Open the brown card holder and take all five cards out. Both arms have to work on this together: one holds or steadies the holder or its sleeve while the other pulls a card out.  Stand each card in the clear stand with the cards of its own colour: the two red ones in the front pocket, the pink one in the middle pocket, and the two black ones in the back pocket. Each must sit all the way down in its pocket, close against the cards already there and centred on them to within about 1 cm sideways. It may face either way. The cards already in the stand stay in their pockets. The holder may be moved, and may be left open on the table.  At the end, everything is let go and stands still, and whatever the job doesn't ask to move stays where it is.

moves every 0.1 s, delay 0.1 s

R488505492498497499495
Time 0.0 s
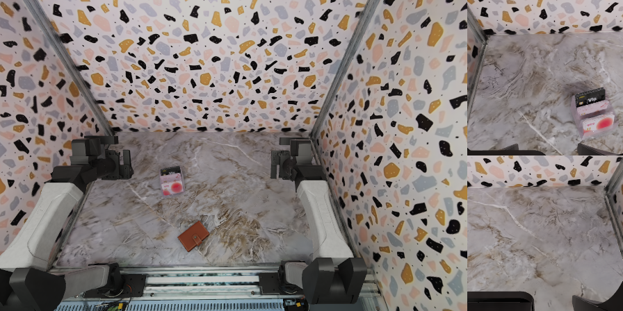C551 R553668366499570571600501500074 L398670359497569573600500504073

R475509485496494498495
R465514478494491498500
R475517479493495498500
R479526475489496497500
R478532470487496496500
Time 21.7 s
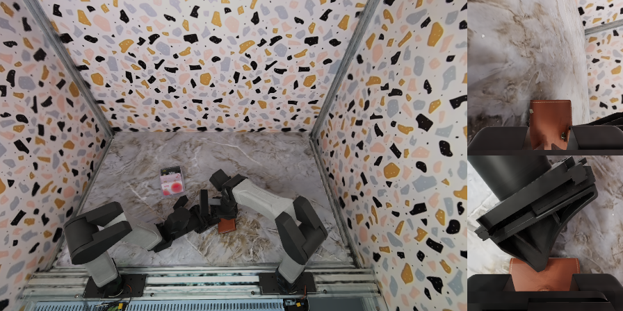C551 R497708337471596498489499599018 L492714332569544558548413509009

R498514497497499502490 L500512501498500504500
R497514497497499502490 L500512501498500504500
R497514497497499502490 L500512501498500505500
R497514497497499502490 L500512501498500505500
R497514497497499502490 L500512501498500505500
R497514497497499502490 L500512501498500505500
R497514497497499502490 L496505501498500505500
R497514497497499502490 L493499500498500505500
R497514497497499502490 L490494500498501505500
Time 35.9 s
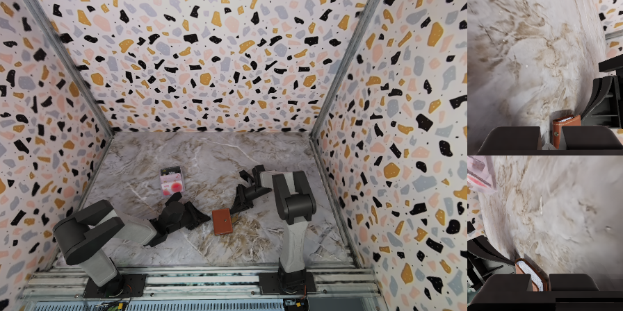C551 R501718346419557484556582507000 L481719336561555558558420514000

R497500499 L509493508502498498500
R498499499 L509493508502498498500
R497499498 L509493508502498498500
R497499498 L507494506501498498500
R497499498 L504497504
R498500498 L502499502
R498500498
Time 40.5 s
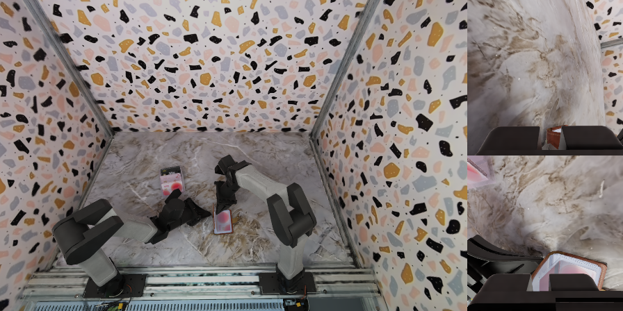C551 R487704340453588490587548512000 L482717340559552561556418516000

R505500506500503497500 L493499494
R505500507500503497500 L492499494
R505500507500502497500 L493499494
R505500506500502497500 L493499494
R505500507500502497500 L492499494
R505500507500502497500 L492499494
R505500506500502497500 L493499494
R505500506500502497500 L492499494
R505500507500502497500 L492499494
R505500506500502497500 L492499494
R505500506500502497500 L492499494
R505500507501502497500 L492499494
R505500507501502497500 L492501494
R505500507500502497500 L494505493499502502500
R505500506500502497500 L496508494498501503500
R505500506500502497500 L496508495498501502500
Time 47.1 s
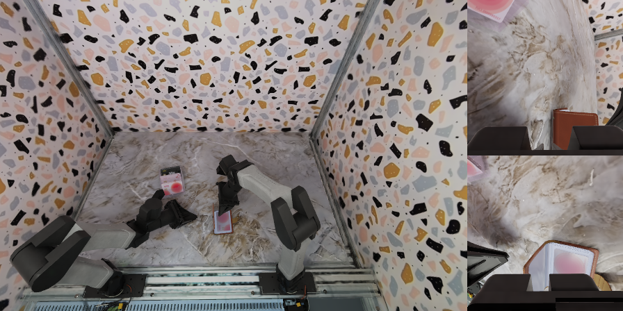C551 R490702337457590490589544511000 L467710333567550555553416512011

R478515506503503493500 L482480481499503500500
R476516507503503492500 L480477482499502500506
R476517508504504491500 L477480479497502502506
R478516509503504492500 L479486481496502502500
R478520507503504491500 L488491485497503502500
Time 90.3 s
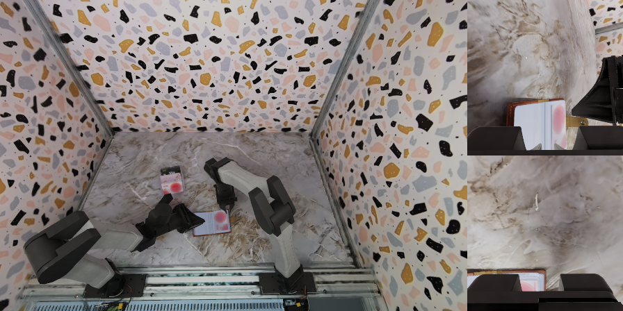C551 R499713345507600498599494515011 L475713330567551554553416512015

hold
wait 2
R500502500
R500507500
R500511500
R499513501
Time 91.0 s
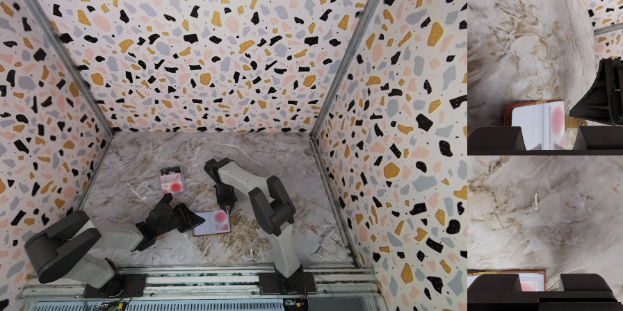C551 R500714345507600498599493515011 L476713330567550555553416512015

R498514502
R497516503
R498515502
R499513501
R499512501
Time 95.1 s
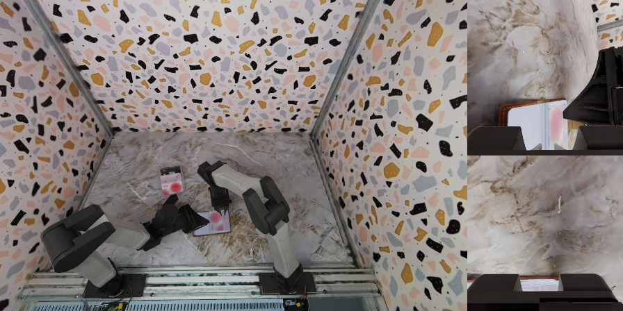C551 R494716344506600500598494517011 L480716330567551554554417512015

L507498503
L507499503
L507499503
L507500503
L504500502
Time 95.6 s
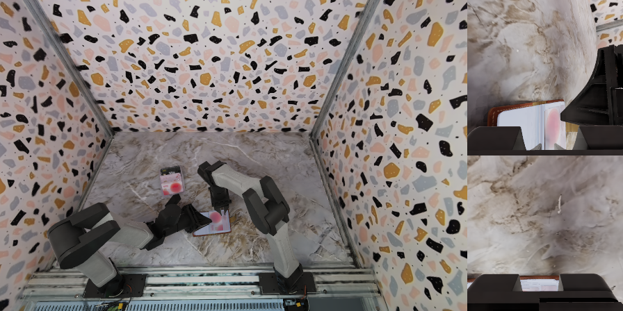C551 R494716344506600500598494517011 L482716331567551554554416512015

L502499502
L500499502
hold
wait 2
L500499501500500499485
L500499501500500499485
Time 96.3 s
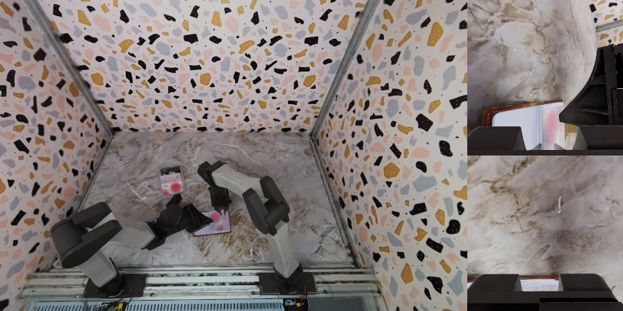C551 R494716344507600500598494517011 L483717331567551554554417512010

L501497501
L501496501
L501496501
L501496501
L501496501
L501496501
R501501500 L501496501
R503501501 L501496502
R504502501 L496498501
R506502500 L492499500
R505502500 L486500498
R505502500 L481500496
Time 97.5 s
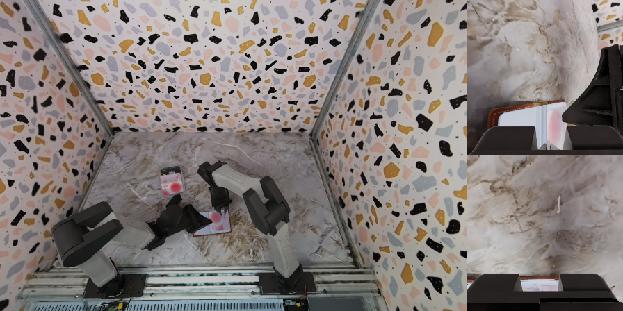C551 R494716344506600500598494517010 L483717331567551554553416512003

R505502500 L475500495
R505502500 L472501493
R505502500 L469501492
R505502500 L470501490499502503498
R505502500 L471502487499503504499
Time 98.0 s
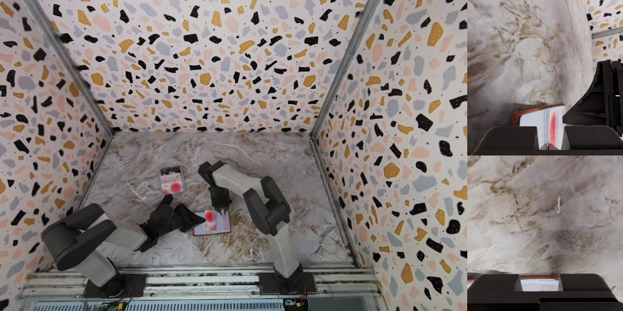C551 R494716344506600500598494517010 L476715333568547557549414512002

R505502500 L472504485498503505499
R505502500 L474505483496504506500
R505502500 L476506481494504507500
R503502499 L480503480493504507500
R502502499 L484503479492504508500
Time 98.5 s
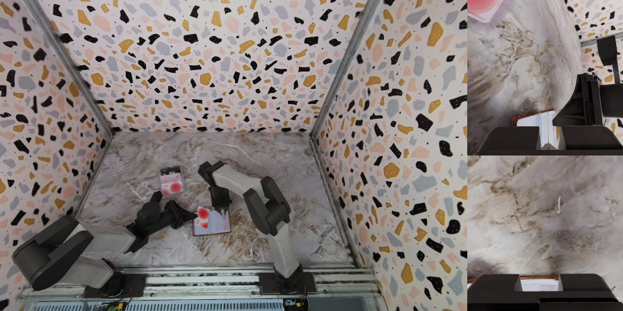C551 R494716344506600500598494517010 L468706334569541560546412507000

R502502499 L486509479491504508500
R501502499 L489512482490504508500
R501502499 L492511486491503508500
R501502500 L494506488493503507500
R501502500 L496501491495503506500
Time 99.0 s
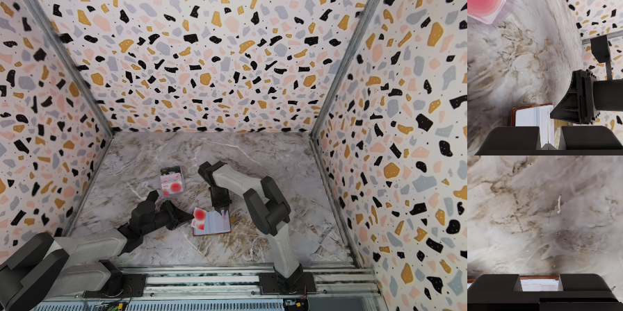C551 R494716344506600500598494517010 L466704331568545558548413510000

R501502500 L497499491496503505500
R500502500 L497501491495503505500
L497501491495503505500
L496503491495503505500
L496505490496503505500
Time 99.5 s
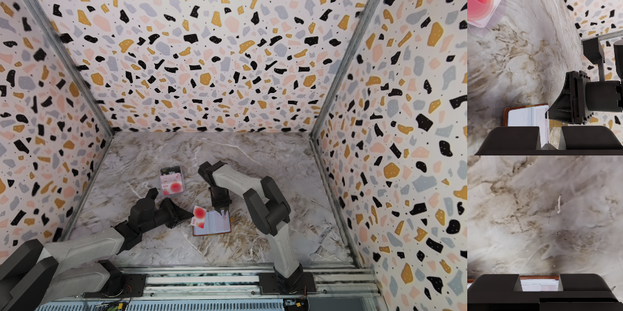C551 R494716344506600500598494517010 L466700331568545558549413510000

L496507490496503505500
L496508490496503505500
L496508491496502504500
L496507492497502504500
L496506492497502504500
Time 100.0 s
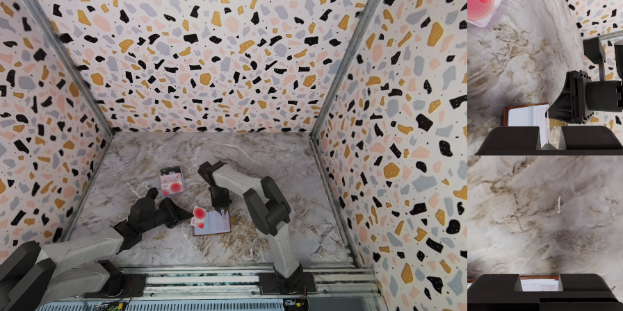C551 R494716344506600500598494517010 L466700331568546557549414511000

L496506493497502504500
L496506493497502504500
L496506493497502504500
L496506492497502504500
L496506492497502504500
L497506493497502504500
L497506494497502504500
L497506494497502503500
L497506494497502503500
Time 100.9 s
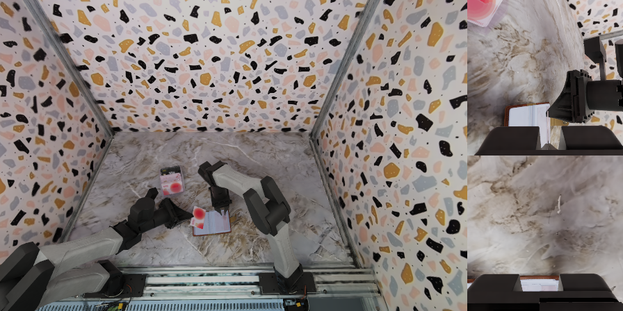C551 R494716344506600500598494517010 L466700331567547557550414511000

L497506494497502503500
L498506493497502503500
L498506493497502503500
L498506493497502503500
L497506494497502503500
L497506494497502503500
L497506494497502503500
L498506493497502503500
L498506493497502503500
L498505494498502503500
L498504495498502502500
L498503495498502502500
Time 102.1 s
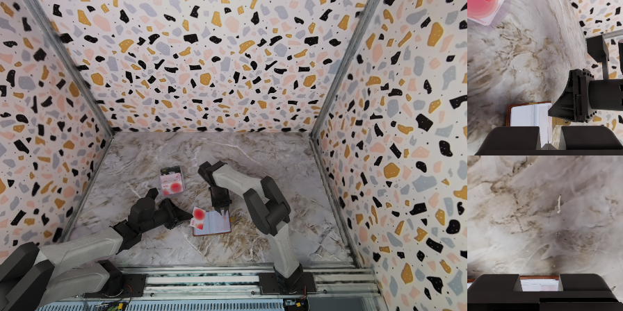C551 R494716344506600500598494517010 L466701330567548556551415512000

L499503495498502502500
L499503495498502502500
L499503495
L498503495
R500502500499500499505 L490496503502508505500
R500503500499501499505 L480489511506514509500
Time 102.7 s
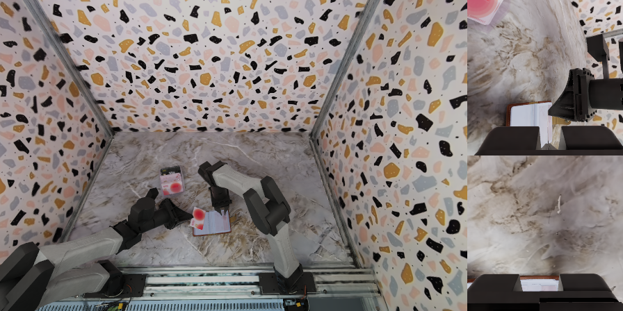C551 R494716344506600500598494517011 L465701330568549555552415511000

R500503500499501499507 L473483517509519511500
R500504500 L473483514509524513500
R500505501499502498506 L474491505507527514500
R500505501498503498500 L474499500504529516500
R501505501498503502500 L473502498503529516500
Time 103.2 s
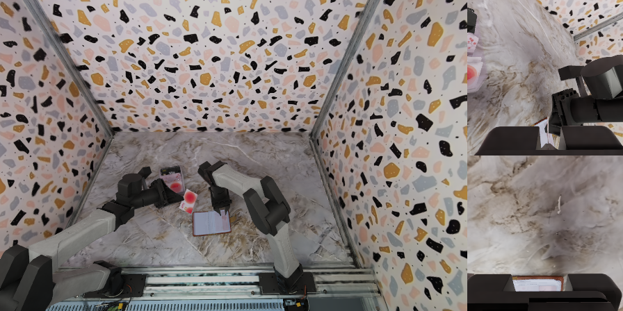C551 R494716344506600500598494517019 L455689344571546553561422487000

R501505500498502506500 L473500498503528515500
R501505500497502510500 L473498499504528514500
R502504499497501512500 L474498499504528513500
R502504499497500513500 L476500499503527513500
R502503499498499513500 L478502499503527513500
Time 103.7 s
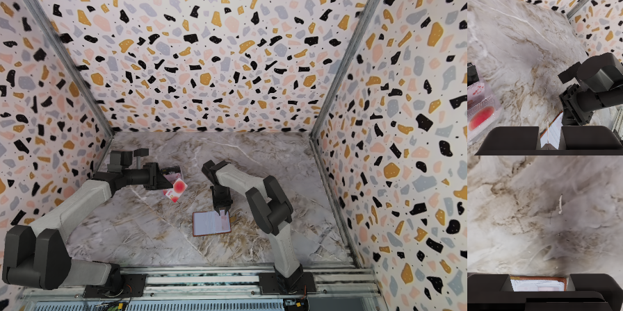C551 R493717344497600496599504514020 L442683354575554539566438459000

R502502499499498513500 L480503499503526513500
R503502499499498512500 L481504501503526512500
R503502500499498513500 L482506504504525512500
R503503499498498513500 L482507508504524512500
R503503499499498509500 L486511510504524512500
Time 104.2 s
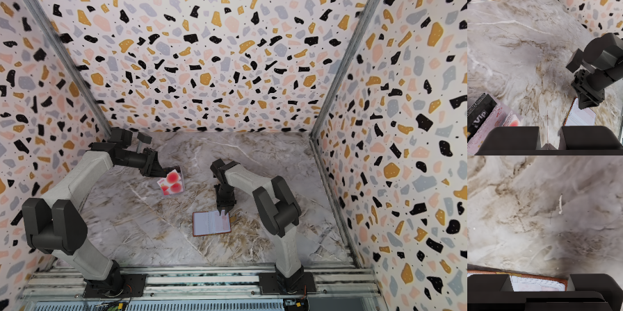C551 R493717344481598494597520512020 L434680364575562525559456432000

R502503499500497505500 L488514512504523512500
R503504499501497502500 L490518512504523513500
R504504500502498501500 L491520512504523515500
R504504500 L491523510503522515500
R503504500 L493524507503521514500
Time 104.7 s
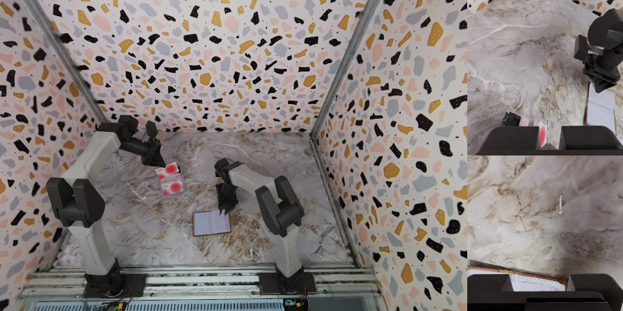C551 R493716344475596492596526512020 L430681377572568516543475414000

R503504500 L497527497498515510500
R503504500 L498528490493510507500
R504504500 L498527486491506505500
R504504500 L498526487491504504500
R504504500 L499524488491503503500
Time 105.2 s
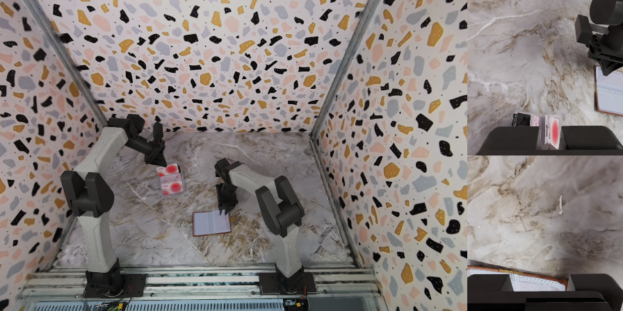C551 R493716344475596492596526512020 L429686380568572509533481407000

R503504500 L499522487491502503500
R503504500 L500525486490502502500
R503504500 L500527486490502502500
R504504500 L500528486489502502500
R504504500 L500528487490502502500
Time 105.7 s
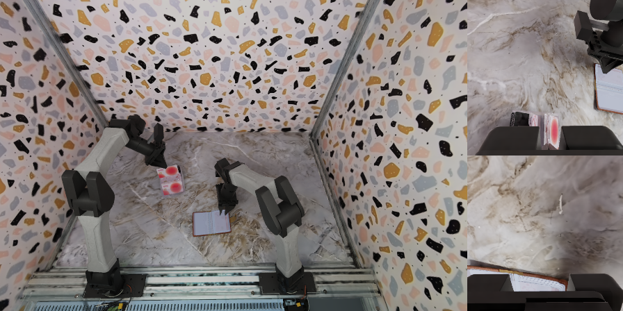C551 R493716344475596492596526512020 L428688380568573507532479407000

R504504500 L501525488491501502500
R503504500 L500522488492501502500
R503504500 L501519490493501501500
R504504500 L501517492494501501500
R504504500 L501516493494501501500
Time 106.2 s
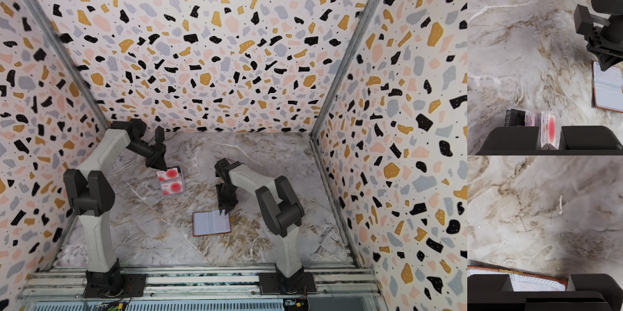C551 R493716344475596492596526512020 L428690378568573504532476408000

R504504500 L501516492494501501500
R503504500 L501516492494501501500
R503504500 L501516492494501501500
R503504500 L501516492494501501500
R504504500 L501516492494501501500
R504504500 L501514494495501501500
R504504500 L501511496496501501500
R503504500 L501506497
R503504500 L501502497
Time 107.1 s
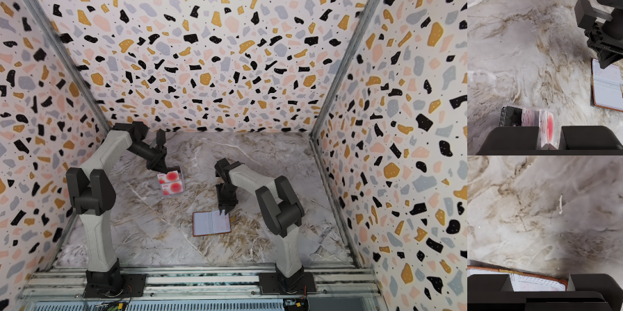C551 R493716344475596492596526512020 L428694377568573501532472409000

R503504500 L501501497
R504504500 L501501497
R504504500 L501501497
R504504500 L500501498
R504504500 L499501498
R503504500 L499501498
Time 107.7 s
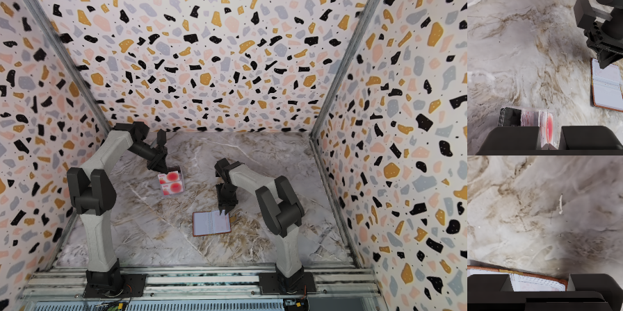C551 R493716344475596492596526512020 L429694377568573501531472409000

R503504500 L499501498
R503504500 L499501498
R504504500 L499501498
R504504500 L499501498
R504504500 L499501498
R503504500 L499501498
R504503500 L499501498
R504503500 L499501498
R504503500
R504503500
R500498500501498503500
R496497499501498507500
R492496499500498509500
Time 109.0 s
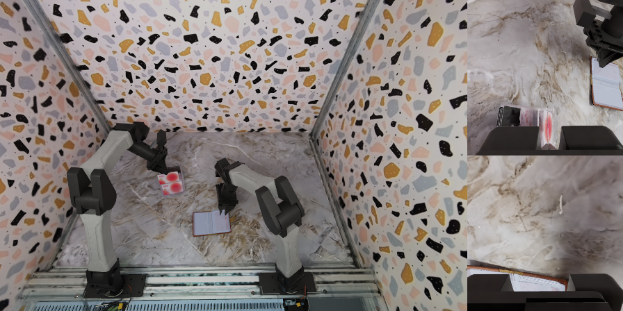C551 R493716344474596492596527512020 L429694376567574500531471409000

R489495499500498510500
R488494500501498511500
R487494500501498511500
R488495500501498511500
R488496500501498510500
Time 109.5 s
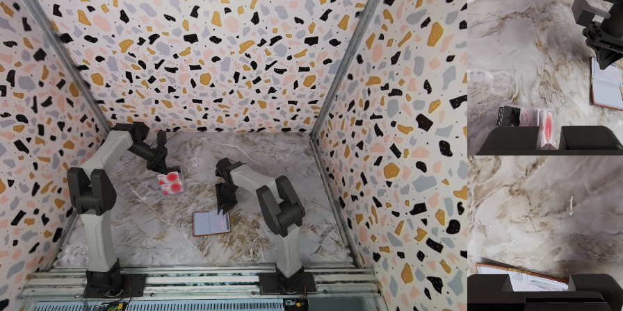C551 R491716344466594490593535510020 L429694376567574500531471409000

R489496500502498509500
R490495500502498508500
R492494500502498507500
R493494500503498506500
R494494500503498505500
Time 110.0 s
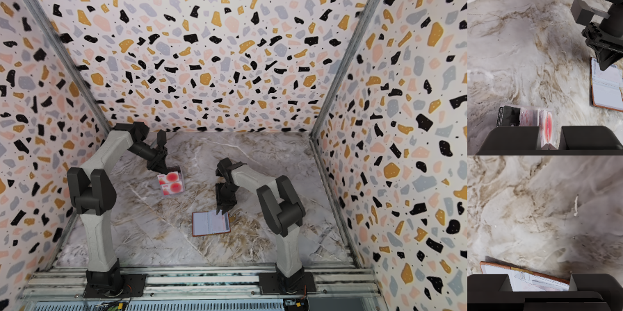C551 R489716344462592489592539510021 L429694376567574500531471409000

R495493500503498505500
R495493500503498505500
R500500500500500500500
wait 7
R499499499501499501500 L501505500499500500500
R499497499502499502500 L502509499497500499500
R499496498502498503500 L503514498496500499500
R498495498503498504500 L504516498495500498500
R497492498503498505500 L505515497495500498500
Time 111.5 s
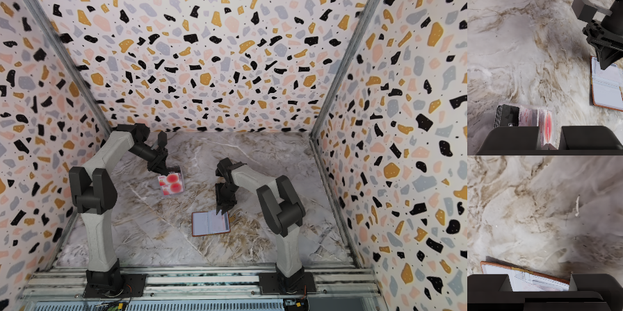C551 R489716344462592489592539510021 L428697375567574497531469410000

R496490497503498505500 L505513498496500497500
R494487497502498504500 L505513497497500497500
R493484497502498504500 L505514498497500497500
R492480497502498504500 L506513499498500496500
R490477497502498504500 L506513500498500496500
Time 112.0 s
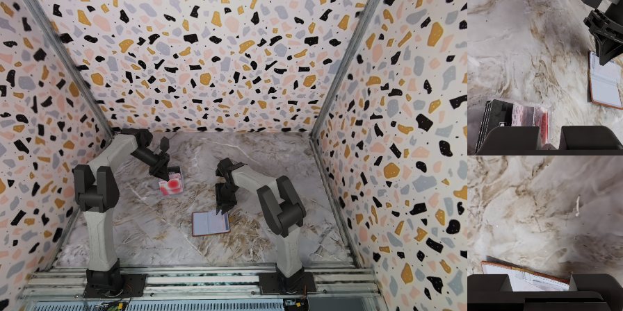C551 R489716344461592490591539510021 L429703373567574491531462413000

R487472496502498503500 L507512500498500495500
R484468496502498502500 L507512500498500495500
R482466496502499500500 L507508501500500495500
R482467495501500497500 L506504503501499496500
R479474492500501495516 L506500504502499496500
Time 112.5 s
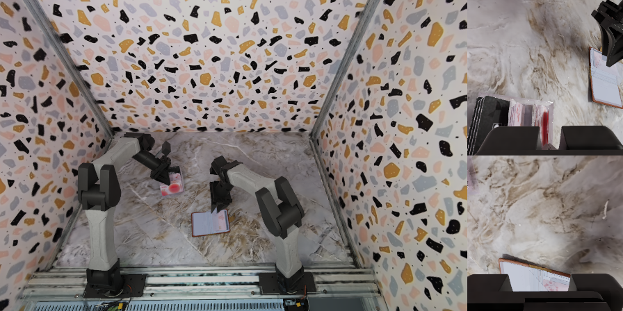C551 R482710344459591492590541515021 L429708370568572487530457415000

R476481491500502493516 L505498505502499496500
R478491489498503493521 L505498505502499496500
R482495490497503493513 L505498505502499496500
R488495492497504494507 L505498505502499496500
R493493496498504496500 L505498505502499496500
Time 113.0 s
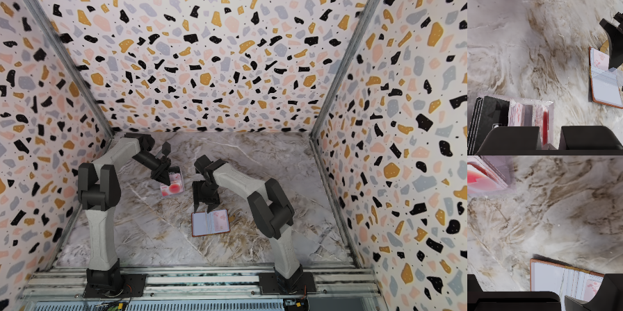C551 R470707341462592492591539516053 L429708371568572487530457415000

R496494497499503496500 L505498505502499496500
R497495497499503497500 L504498504502500497500
R496496497500502497500 L503499503
R496497497500502497500 L502499502
R495496499 L501500502
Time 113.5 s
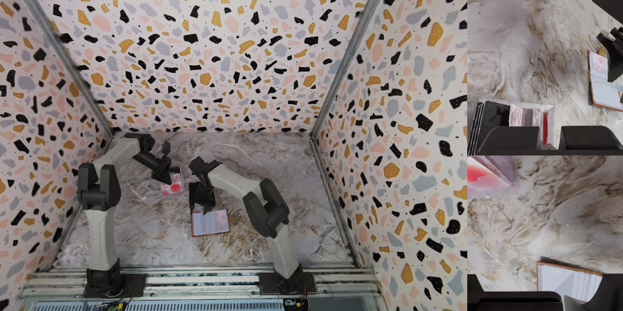C551 R467708340463593491591538514052 L430708371570570488529457415000

R494496500 L501500502
R494495502
R496493502
R498492503
R499491503
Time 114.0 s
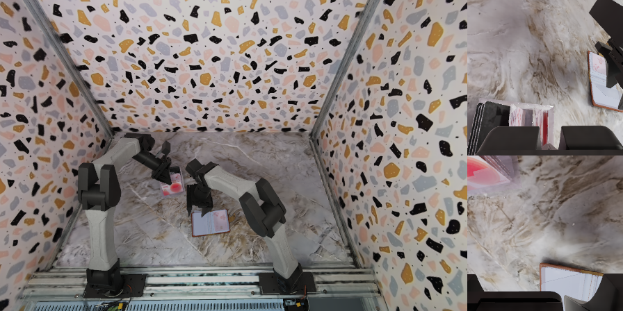C551 R465710339465593490592536514052 L431708371570570488529457415000

R500491504
R500491504
R500491504
R500491504
R500491504
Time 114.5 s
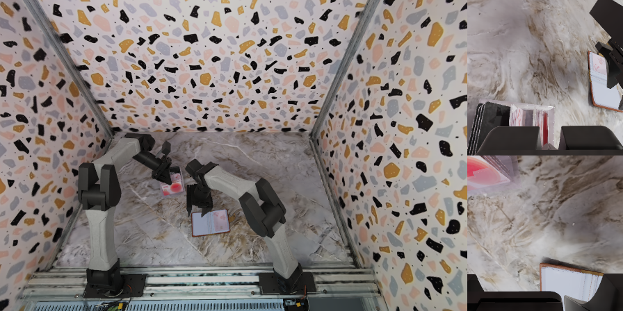C551 R465710339465593491592536513052 L431708371570570488529457415000

R500492502
R502494500
R503496498
R503497497
R503496497
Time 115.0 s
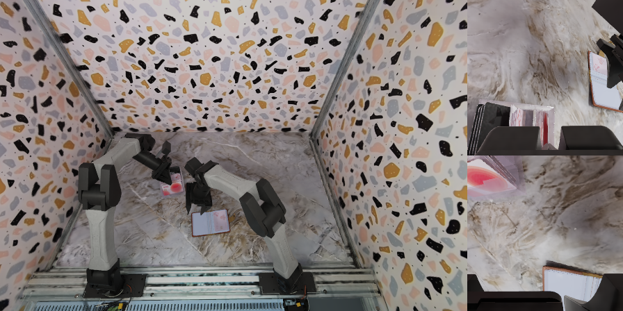C551 R464709341464593493592536514052 L431708371570570489529457415000

R503497497
R503497497
R503496497
R503496497
R503496497
R503496497
R503496497
R503497497
R502497498
R501497498
R501497499
R500497499
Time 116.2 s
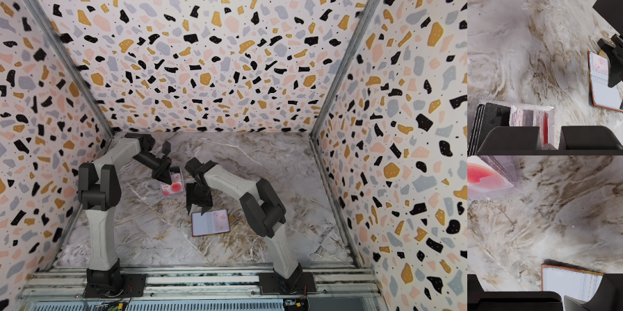C551 R465708340465593492593535513052 L431708372570570489529457414000

R500497499
R500497499
R500497499
R500497499 L499502500
R500497499 L499503500
R500497499 L499503500
R500497500 L499503500
R500497500 L499503499
R500497500 L499503499
R500497500 L499503499
R500497501 L499503499
R500497501 L499503499
R500497500 L499503499
R500497501 L499503499
R500497501 L499503499
R500497501 L500502499
R500497501 L499502499
R500497501 L499502499
R500497500 L499502499
R500497501 L499502499
R500497501 L500502499
R500498501 L500502499
R500497501 L499502499
R500497501 L499502499
R500497500 L500502499
R500497500 L500502499
R500498501 L499502499
R500498501 L500502499
R500497501 L499502499
R500497500 L499502499
R500497500 L500502498
R500498501 L499502499
R500498500 L500501498499499500514
R500497501 L500499497499499500508
R500497501 L500499497499499500508
R500497500 L499499498
R500498500 L499492496499500501506
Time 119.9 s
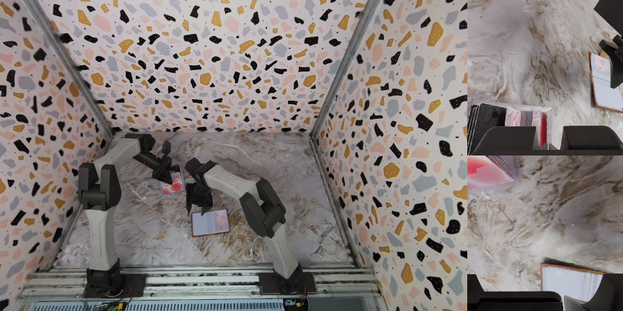C551 R465708340466594492593535513052 L431709373571570490529458414004

R500498501 L499484495
R500498501 L499473495
R500498500 L499462495
R515496503501499495490 L500458491498497500500
R530495506502499489490 L501461484496495500500
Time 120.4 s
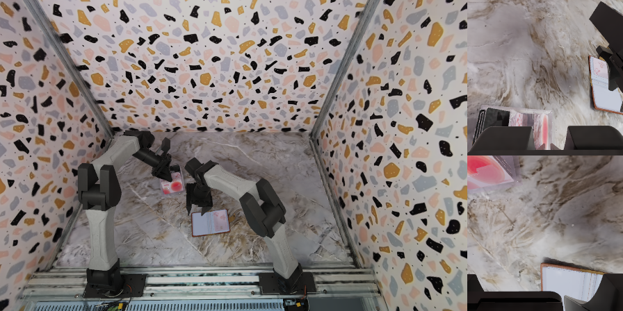C551 R465708340466594492593535513048 L431704374571570492528461413006

R531495506503499488500 L502467481494494500500
R539495508503498486490 L505466475493489497500
R547495510504498483487 L508468469491484495500
R541494509504498486500 L509472472492485495500
R544493509504498485490 L511473480495482493507
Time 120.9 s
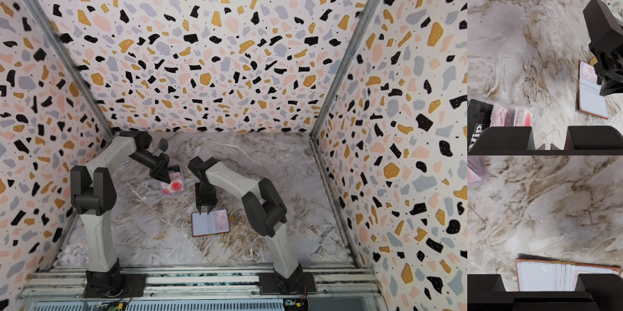C551 R476708341482598493597519514030 L432700367572569492535453419006

R546492509504497484488 L513474484496480492507
R540493508503497486500 L511477484496483493505
R539498508503497486494 L512474485496481492500
R539502508503497486490 L514475485496479491500
R533508507503497489500 L516478478493476490507
